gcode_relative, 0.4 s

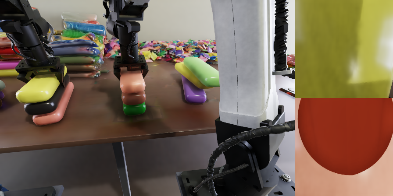R 358 -26 73, 20 0 -98, 6 -100 1, 69. L 343 256 78, 20 5 -98, 22 -97 -1, 70. Camera -103 -40 265, 86 -8 -51, -10 -99 -1

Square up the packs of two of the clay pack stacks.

T1 G91 G1 X0.0 Y0.0 Z0.0 A0.0 B0.0 C0.0 S63.5
T2 G91 G1 X0.6 Y0.3 Z-0.2 A-0.1 B0.2 C0.0 S63.7
